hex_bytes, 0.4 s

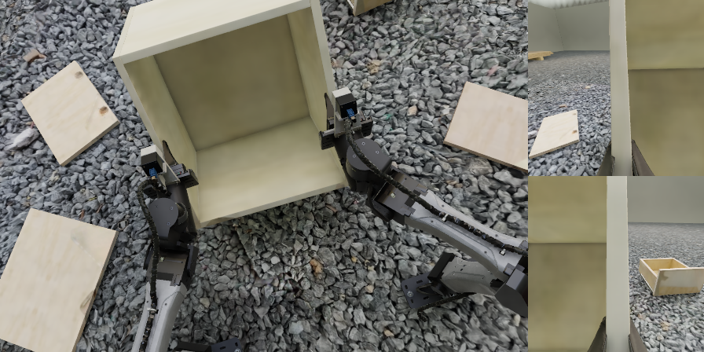R 30 807 427, -27 2 96, 96 1 27, 15. L -314 808 340, -28 0 96, 96 1 28, 13. Camera 1191, -12 94 32, 99 13 0

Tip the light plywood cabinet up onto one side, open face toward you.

81178A8028B881780BFFF79C7877E289E79E822FFF
